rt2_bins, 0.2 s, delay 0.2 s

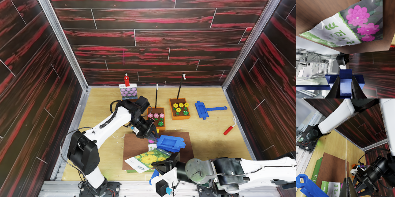R 39 30 330, 30 86 -41, 70 9 70, 2. L 195 17 209, -37 -65 -67, 88 -48 -2, 20. Camera -116 53 914, 63 0 -78, 0 -100 0

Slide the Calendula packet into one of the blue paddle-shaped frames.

0 130 124 124 125 126 131 255 128 128 128 128 128 128 234
